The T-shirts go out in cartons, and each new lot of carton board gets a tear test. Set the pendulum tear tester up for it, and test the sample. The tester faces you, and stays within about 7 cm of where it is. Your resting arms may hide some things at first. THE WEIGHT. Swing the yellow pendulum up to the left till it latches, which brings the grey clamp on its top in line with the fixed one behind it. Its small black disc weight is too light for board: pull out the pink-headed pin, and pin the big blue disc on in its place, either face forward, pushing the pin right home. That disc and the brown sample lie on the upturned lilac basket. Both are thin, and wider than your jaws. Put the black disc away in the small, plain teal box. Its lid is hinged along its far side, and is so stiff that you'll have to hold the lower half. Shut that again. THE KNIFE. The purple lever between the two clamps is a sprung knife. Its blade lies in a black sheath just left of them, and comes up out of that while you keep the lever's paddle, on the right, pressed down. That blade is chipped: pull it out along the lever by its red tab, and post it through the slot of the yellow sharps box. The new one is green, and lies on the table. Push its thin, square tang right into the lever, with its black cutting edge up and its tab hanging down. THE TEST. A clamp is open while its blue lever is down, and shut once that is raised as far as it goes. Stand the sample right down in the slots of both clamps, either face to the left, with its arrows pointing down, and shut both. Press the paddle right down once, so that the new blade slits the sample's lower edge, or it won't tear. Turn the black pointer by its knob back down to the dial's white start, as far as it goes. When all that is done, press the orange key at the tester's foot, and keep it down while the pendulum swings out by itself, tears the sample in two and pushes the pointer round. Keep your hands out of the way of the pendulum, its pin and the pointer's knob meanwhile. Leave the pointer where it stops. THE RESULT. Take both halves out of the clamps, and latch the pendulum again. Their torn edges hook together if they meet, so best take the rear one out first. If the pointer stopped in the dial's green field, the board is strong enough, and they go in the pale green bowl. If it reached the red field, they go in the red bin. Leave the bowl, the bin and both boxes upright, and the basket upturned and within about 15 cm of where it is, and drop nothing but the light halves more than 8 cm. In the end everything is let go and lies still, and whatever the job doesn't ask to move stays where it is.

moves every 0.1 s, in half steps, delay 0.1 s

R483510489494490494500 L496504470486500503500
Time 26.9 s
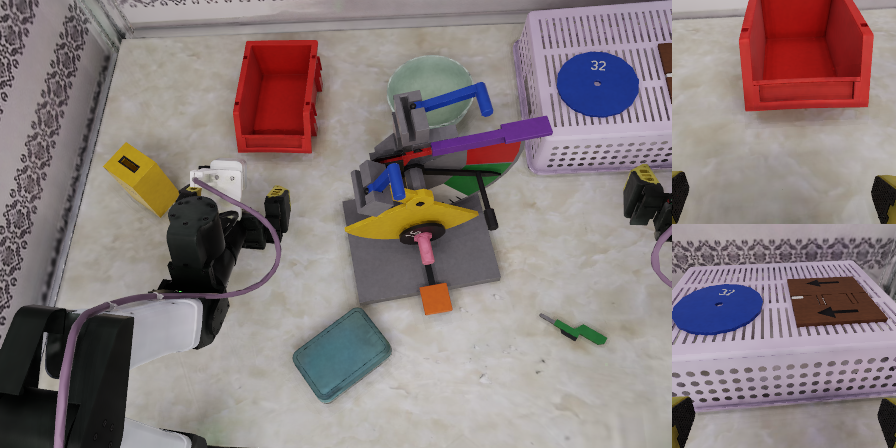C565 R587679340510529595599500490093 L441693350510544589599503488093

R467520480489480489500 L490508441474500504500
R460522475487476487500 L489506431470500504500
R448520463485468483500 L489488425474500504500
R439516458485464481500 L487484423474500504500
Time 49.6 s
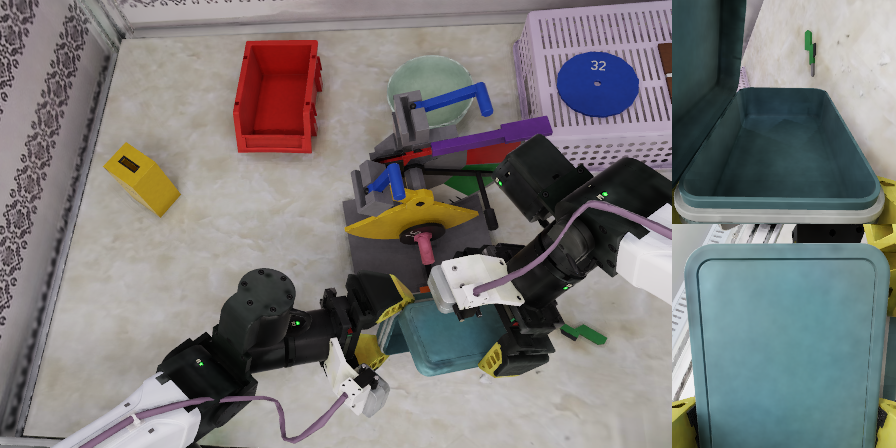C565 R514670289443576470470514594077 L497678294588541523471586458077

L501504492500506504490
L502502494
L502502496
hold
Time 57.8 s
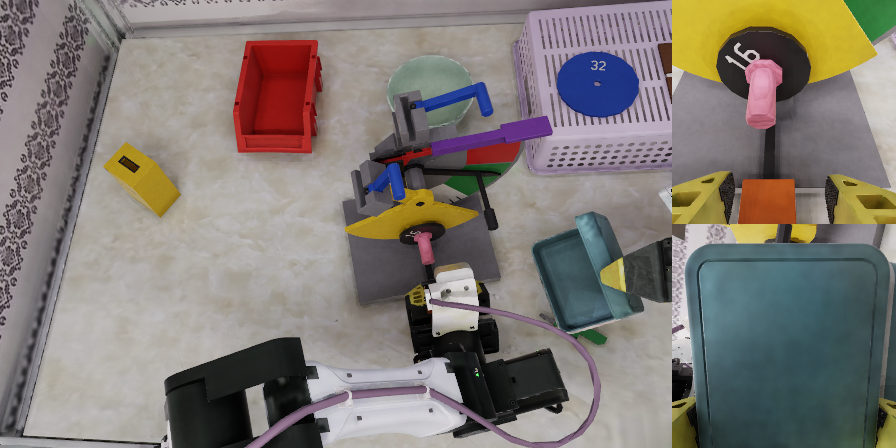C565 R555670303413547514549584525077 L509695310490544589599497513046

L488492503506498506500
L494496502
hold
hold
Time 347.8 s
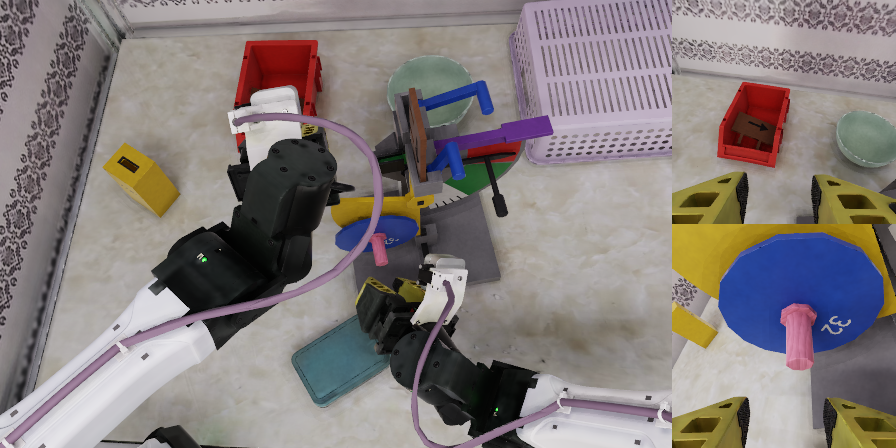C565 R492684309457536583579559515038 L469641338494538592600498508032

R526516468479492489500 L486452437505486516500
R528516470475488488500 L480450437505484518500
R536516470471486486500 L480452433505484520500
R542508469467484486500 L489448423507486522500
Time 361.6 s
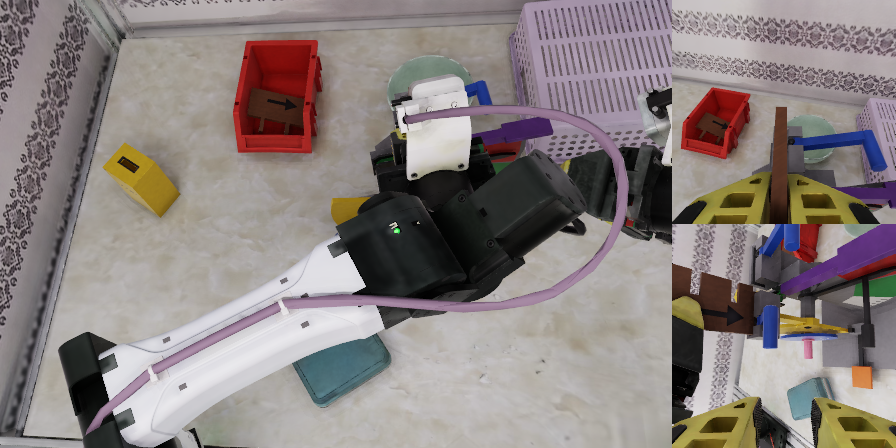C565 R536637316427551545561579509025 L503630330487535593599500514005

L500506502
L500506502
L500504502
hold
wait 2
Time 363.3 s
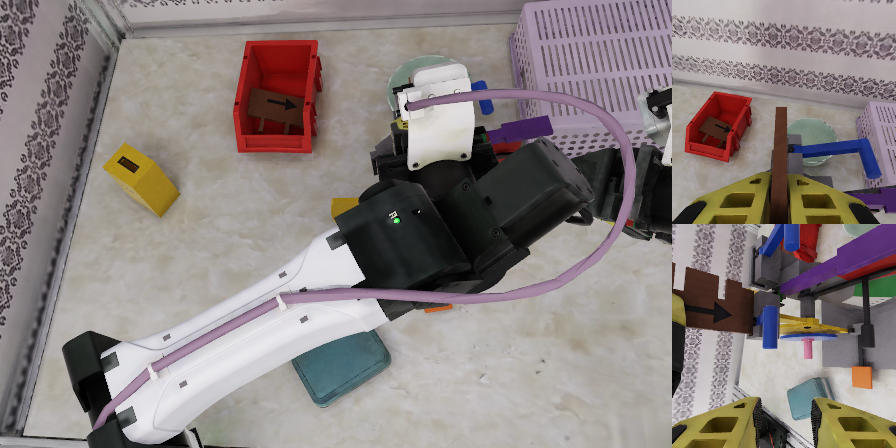C565 R536637316427551545561579509025 L503626331486535593599501514005

L500480500
L500482498
L498482498
L498482498
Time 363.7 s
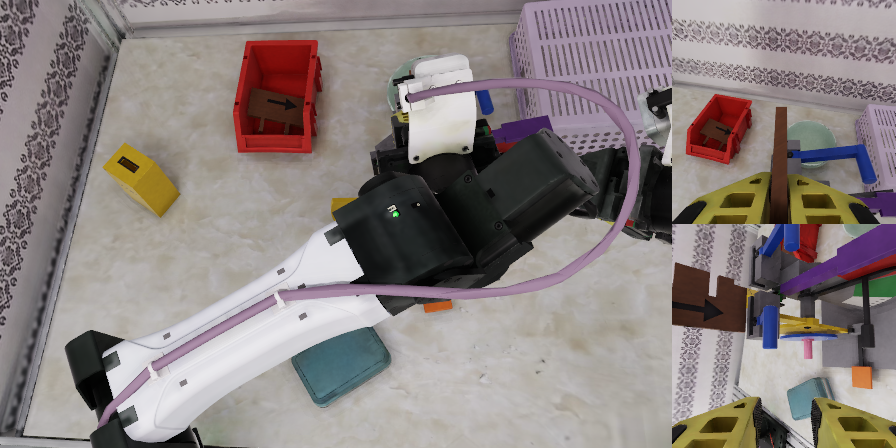C565 R536637316427551545561579509025 L503624331486535593599500515005

L500480498
L500484500
L500490498
L500496498
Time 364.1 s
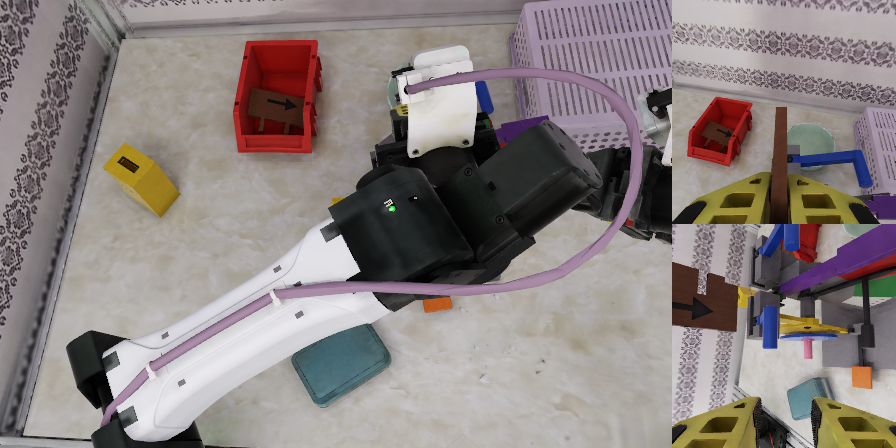C565 R536637316427551545561579509025 L503621331486535593599500515005

hold
hold
L502496500
L502496500
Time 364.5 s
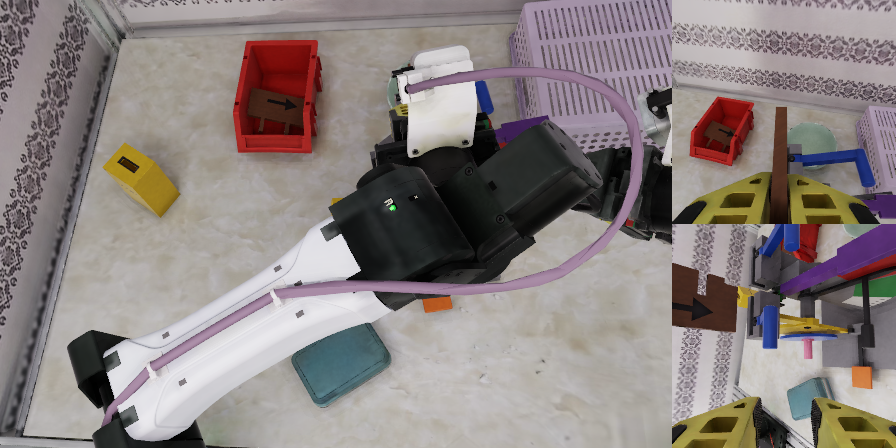C565 R536637316427551545561579509025 L503621331486536592599501515005

hold
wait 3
L493488514502508496496
L484478531503516490496
L476480556509526477496
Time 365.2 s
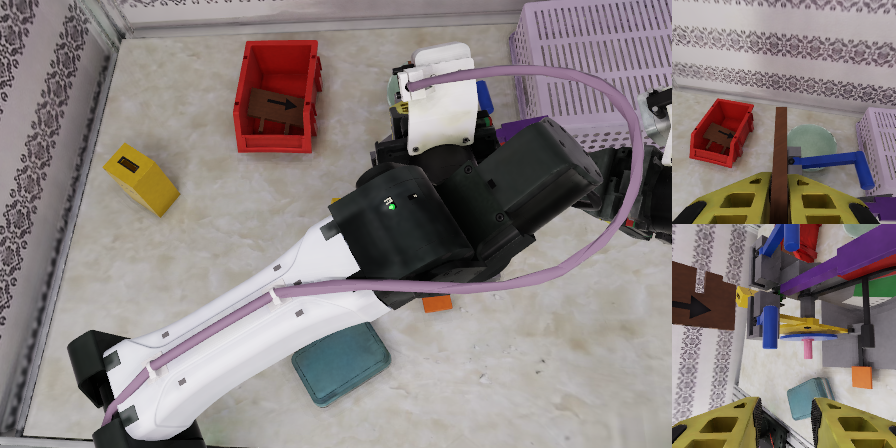C565 R536637316427551545561579509025 L502621332486535593599502514005

L474474570512536465496
L495464552514534463496
L505470548512536465496
L505490548510536471496
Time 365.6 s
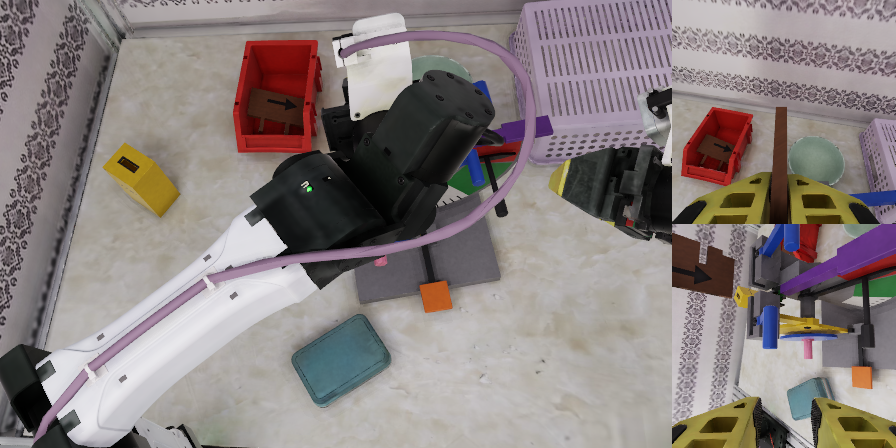C565 R536637316427551545561579509025 L493622342493534594599494509005

L491510547504536476496
L475510552504532476496
L479504547506532474496
L481502545508532473496
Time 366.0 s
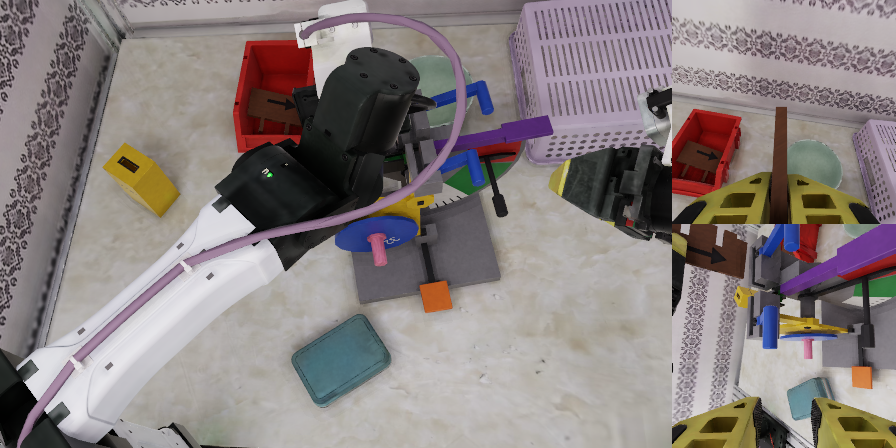C565 R536637316427552545561579509025 L487629352502537593599488502005

L498492528511528477496
L500490530511526479496
L496492534511526479496
L485502547511524479496
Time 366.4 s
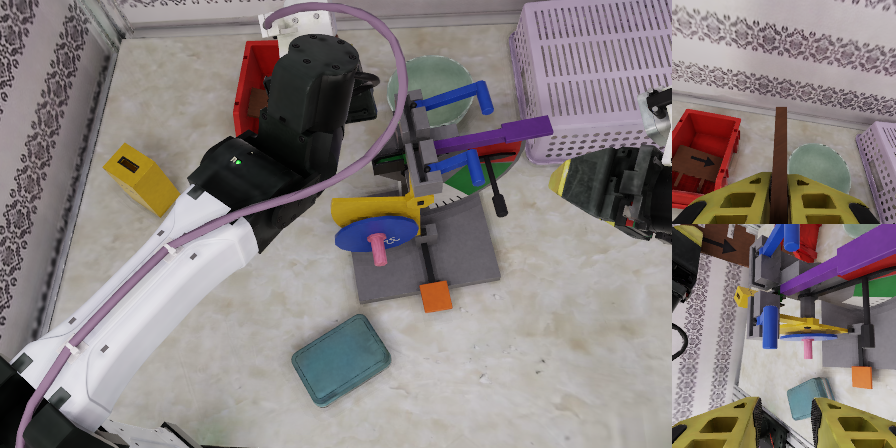C565 R536637316427551545561579509025 L481634359508538592598483498005

L488500537511520481496
L498508538509522483496
L505516546509524483496
L498532558507524486496
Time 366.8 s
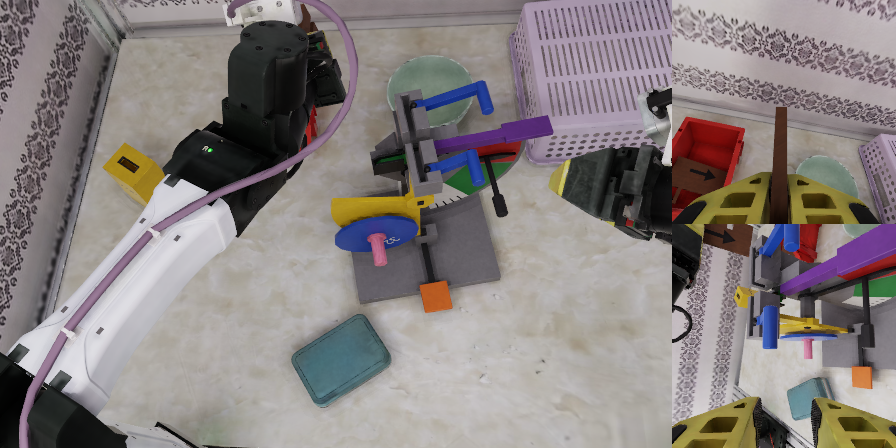C565 R536637316427551545561579509025 L474636366512536592597477497005

L499528548505520488496
L503526546507520488496
L505522548509522487496
L498526558509522487496
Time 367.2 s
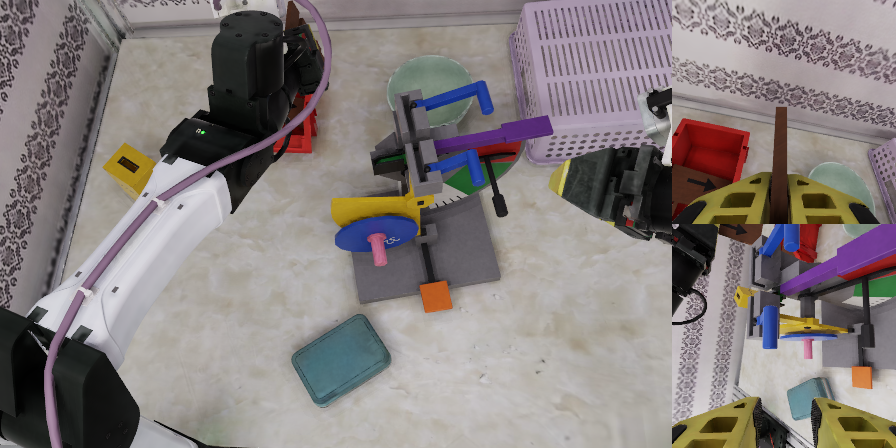C565 R536637316427551545561579509025 L469643375514538591596473496005

L499520546509520489496
L503516548509520487496
L507506552513522485496
L498510564513522485496
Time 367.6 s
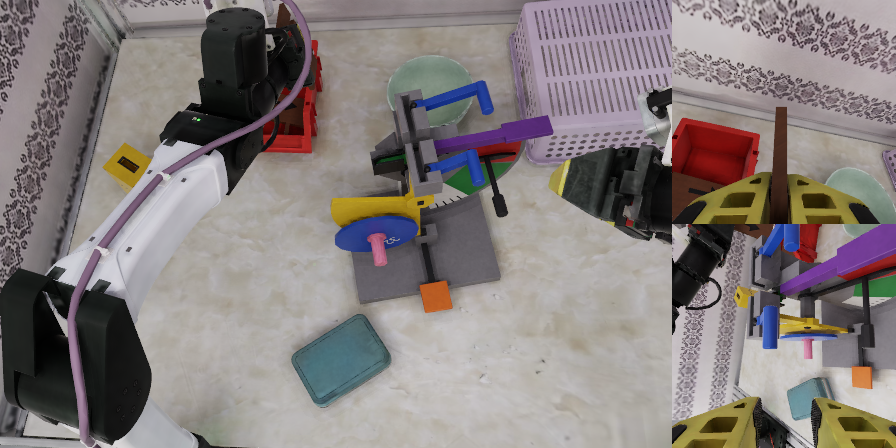C565 R536637316427552545561579509025 L464652383516541590596471496005

L501496552513520487496
L503490552515520485496
L506484556517522485496
L500492568517522483496
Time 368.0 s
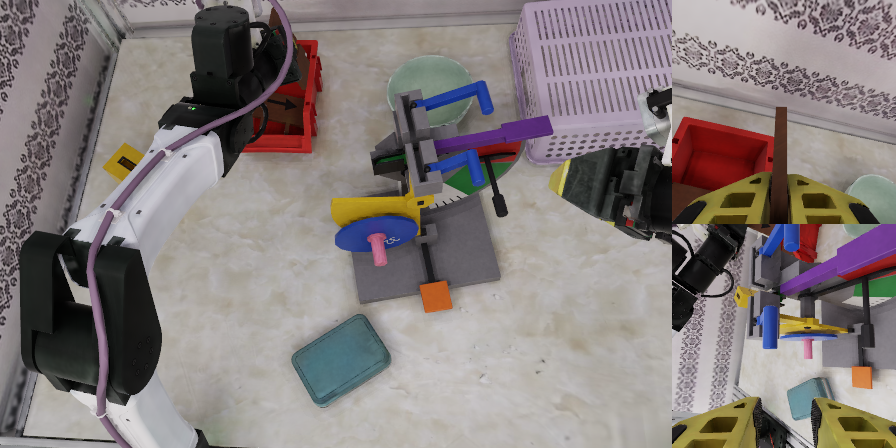C565 R536637316427552545561579509025 L459661391519543588595468496005

L501492552515520487496
L501500546515516489496
L501500546517514489496
L505488542519512491496
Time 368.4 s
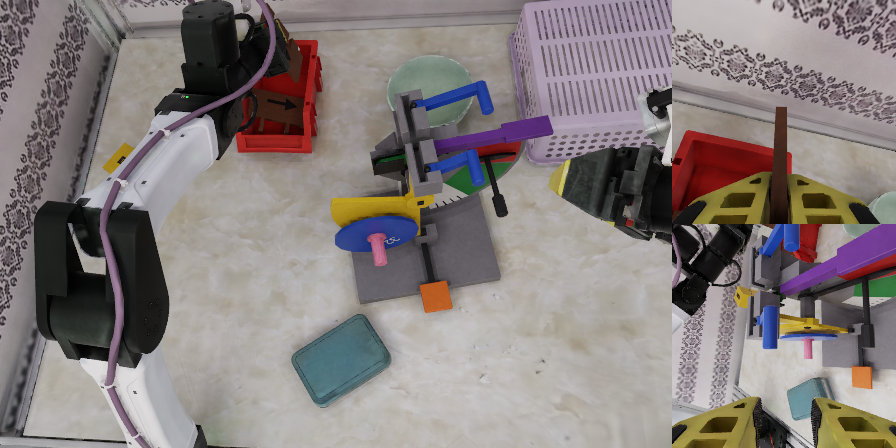C565 R536637316427552545561579509025 L454667399521544588593465496005

L500496532520508493496
L503498522522506495496
L511506517522506495496
L511526509516508495496
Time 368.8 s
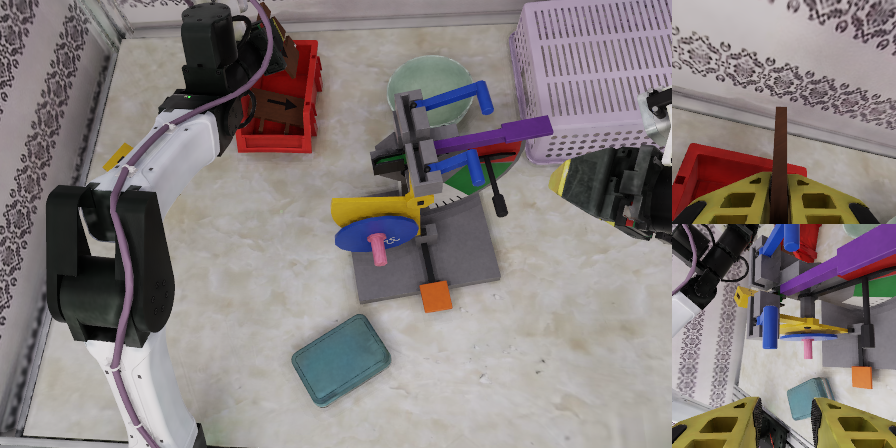C565 R536637316427552545561579509025 L452671403520541589593464496005

L512546501510508495496
L512548499510508495496
L510528499510508495496
L512518501512508495496
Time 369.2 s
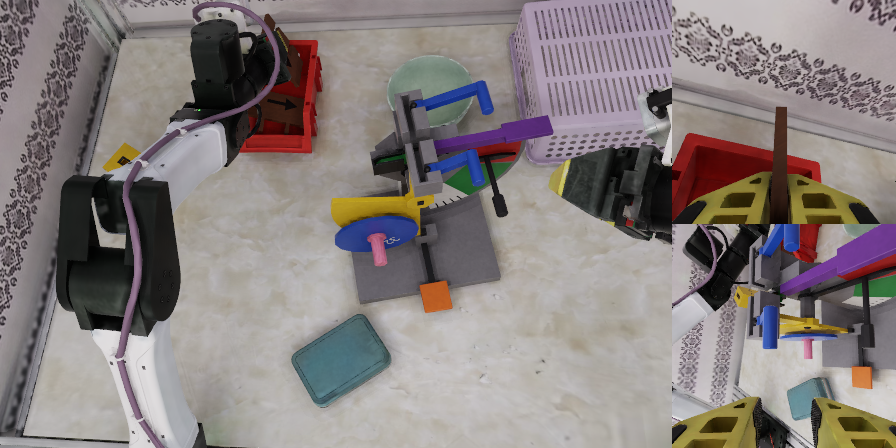C565 R536637316427551545561579509025 L452679404520541589593464496005

L512510501514508495496
L510514499512508495496
L512518497510508495496
L510516495506508496496
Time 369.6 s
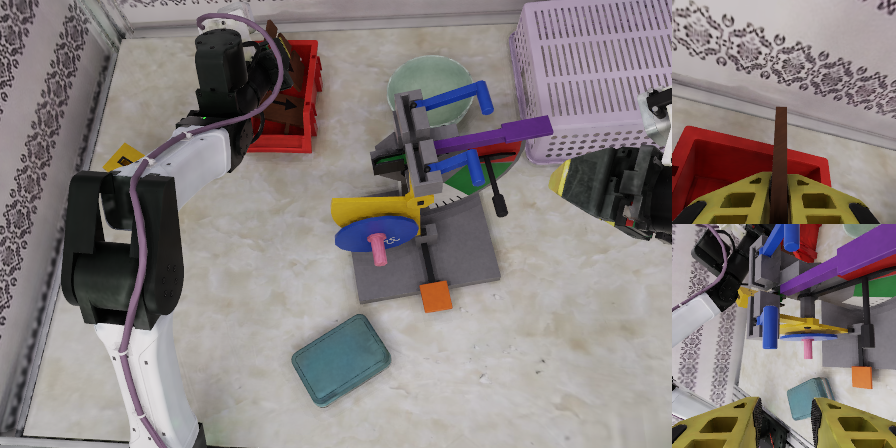C565 R536637316427552545561579509025 L452682404520539590593464495005

L510512493506508496496
L510512493504508496496
L509518491502508496496
L509518491500508496496
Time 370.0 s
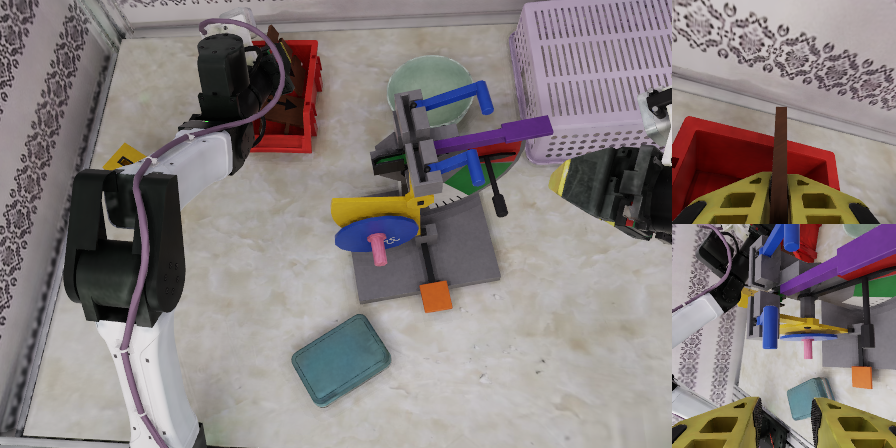C565 R536637316427552545561579509025 L452684404520540589593464495005

L509516491500508496496
L509512491502508496496
L509512491502508496496
L509512491502508496496
L509512491502508496496
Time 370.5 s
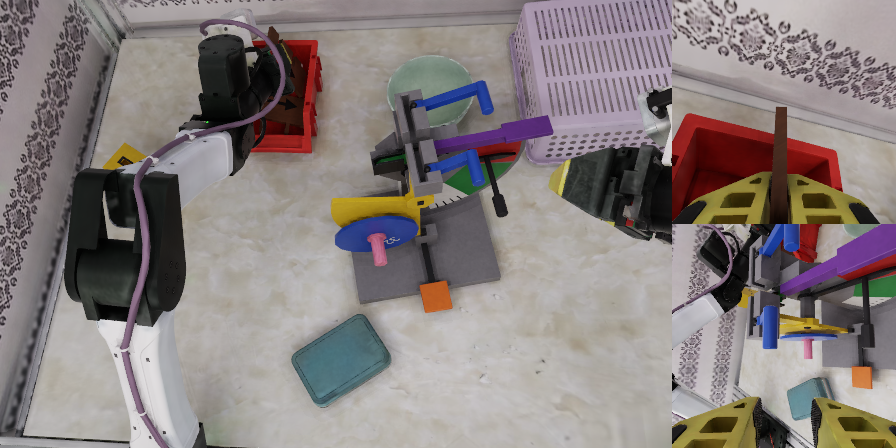C565 R536637316427552545561579509025 L452685404520541589593464496005

L510506493502506498496
L510498497504506498496
L508490501506506498496
L508492501504504498496
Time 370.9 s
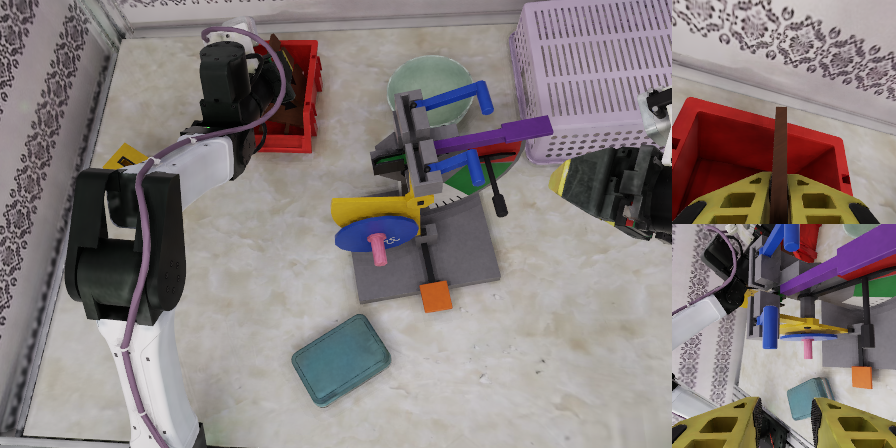C565 R536637316427552545561579509025 L453687403521541589593463495005

L504494500
hold
hold
hold
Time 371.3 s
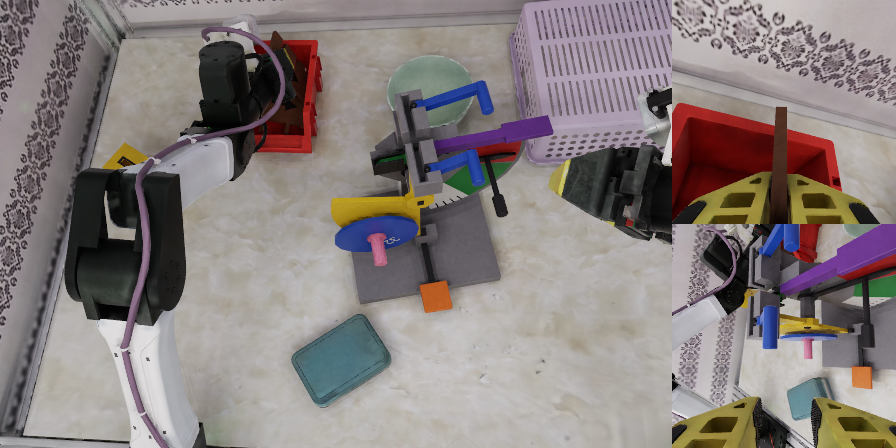C565 R536637316427552545561579509025 L453687403523540589592463493005

hold
L500500500500500500528
L500500500500500500528
L500500500500500500520
hold
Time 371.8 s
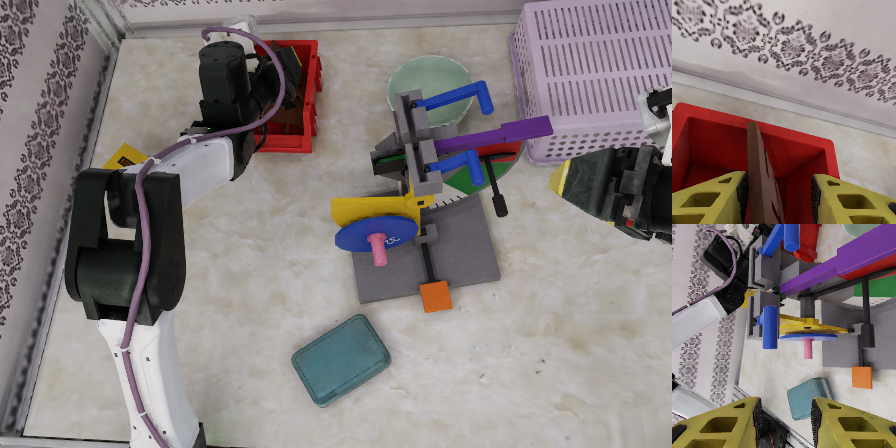C565 R536637316427552545561579509025 L453687403523540589592463493031

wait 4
L497488488492502501500
L494474476486502503500
L487452461484502507500
L483418451491504511500
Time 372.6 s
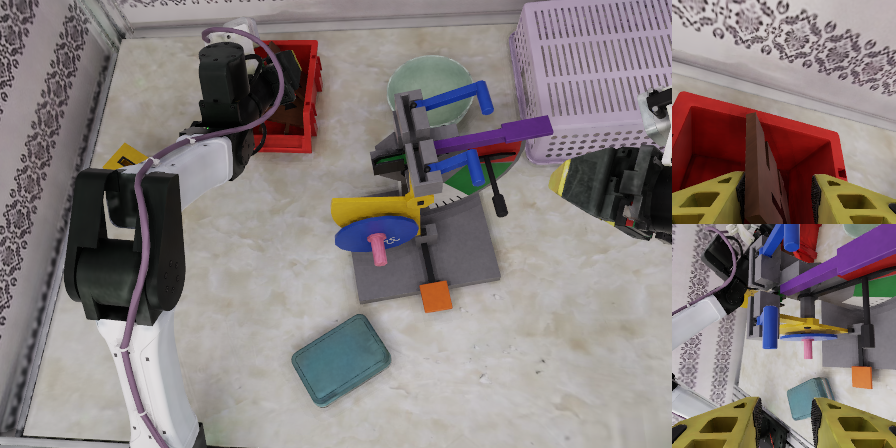C565 R536637316427552545561579509025 L453688401523544587593463494032

L482400435497504516505
L479408423497506522505
L483440427493504520500
L483458423489504523509
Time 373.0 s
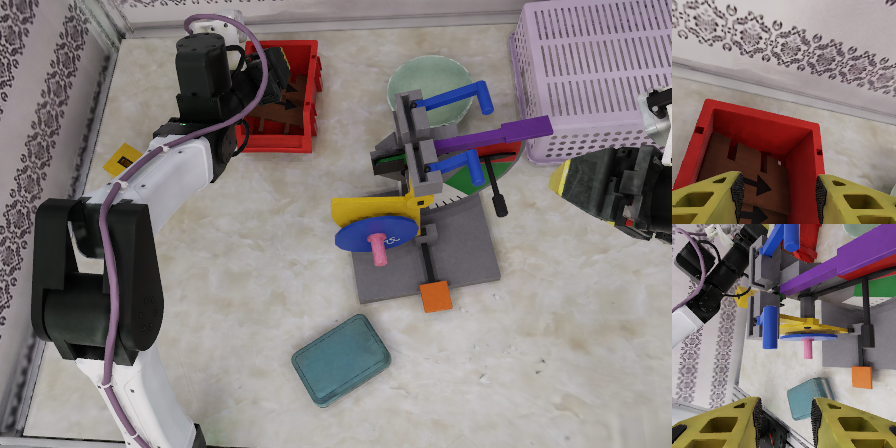C565 R536637316427552545561579509025 L450675392522546586595469492036

L481468421487502521509
L481468419487502521505
L483432419497502516500
L487402419507500512500
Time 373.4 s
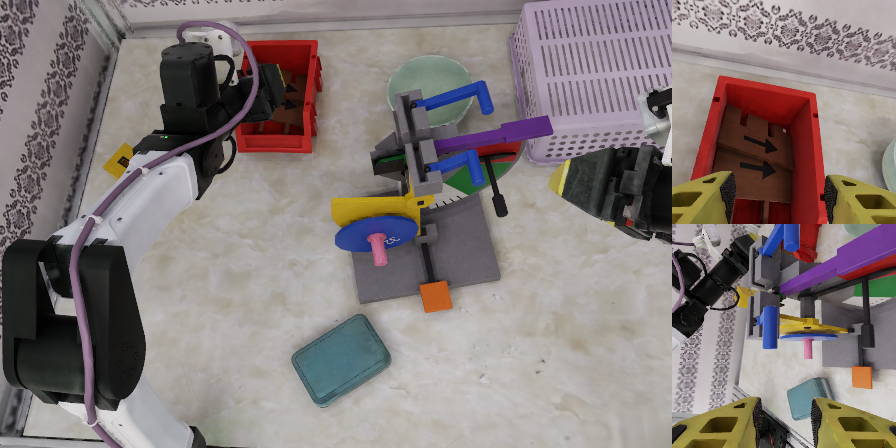C565 R536637316427552545561579509025 L449672382522552583596474491045

L488418439507498510500
L492446462505498508500
L493484482498498506500
L493506486492496507500
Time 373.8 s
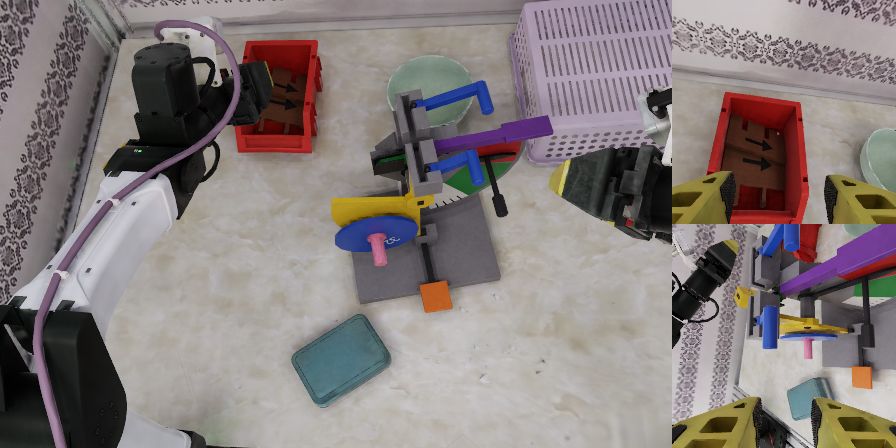C565 R536637316427552545561579509025 L448660375522547585596476488045

L493502488494496506500
L493500488496496506500
L495496490498498506500
L496492494
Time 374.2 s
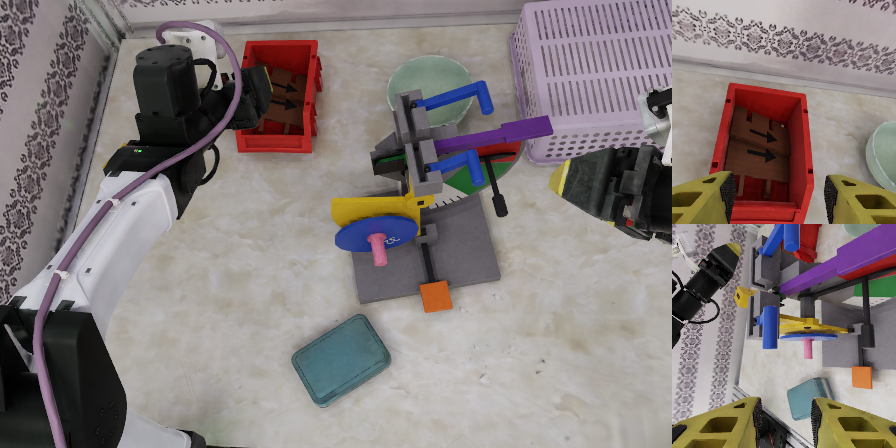C565 R536637316427552545561579509025 L447662374520550584597478490045

L498488496
L500486498
L500486498
L500492500
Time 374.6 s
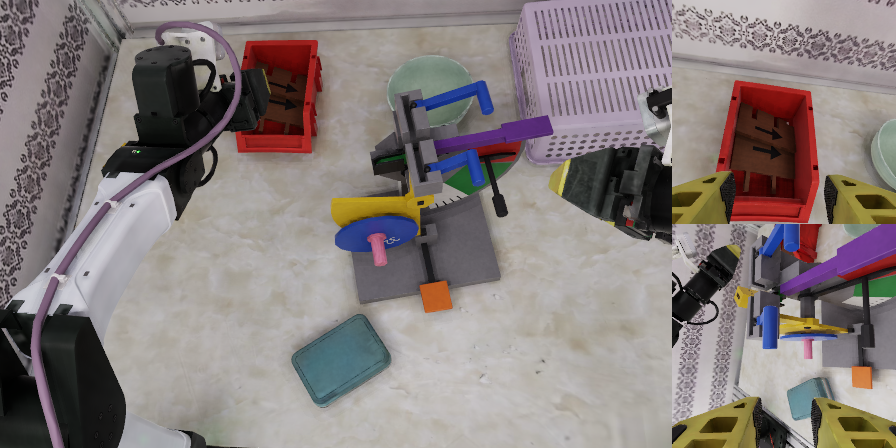C565 R536637316427552545561579509025 L446661374519551584597480491045

L502496502
hold
hold
hold
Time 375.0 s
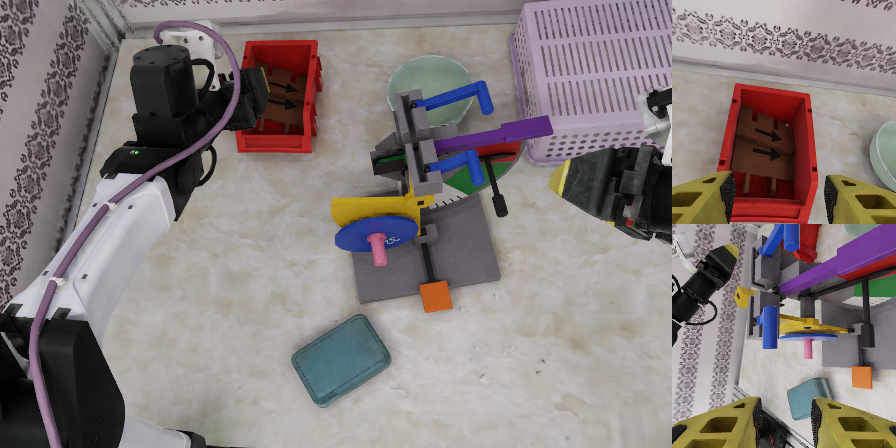C565 R536637316427552545561579509025 L446661374519550584597480491045

hold
hold
hold
hold
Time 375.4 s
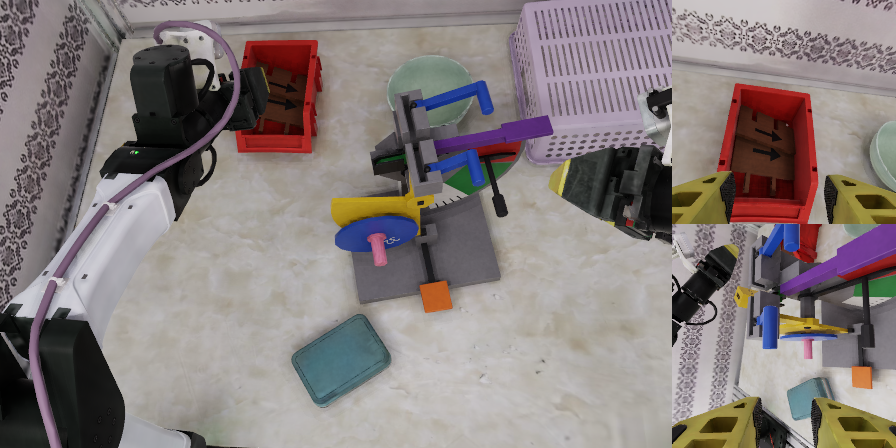C565 R536637316427552545561579509025 L446661374519550584597480491045

hold
hold
hold
hold
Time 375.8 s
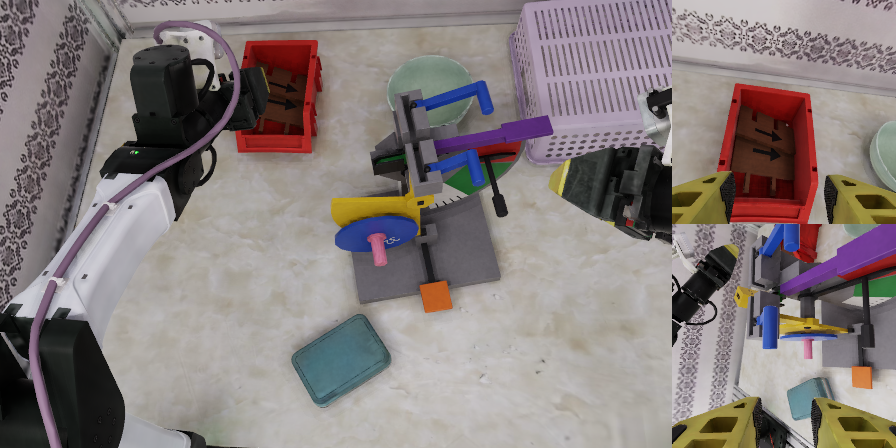C565 R536637316427552545561579509025 L446661374519550584597480491045

hold
hold
hold
hold
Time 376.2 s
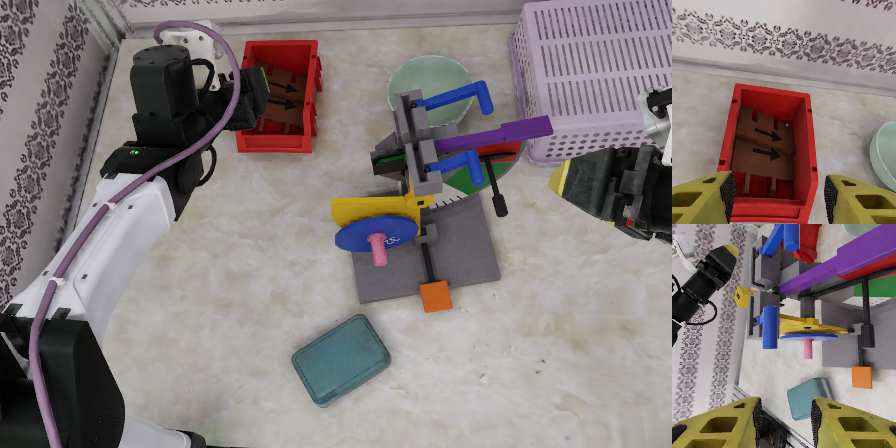C565 R536637316427552545561579509025 L446661374519550584597480491045

done
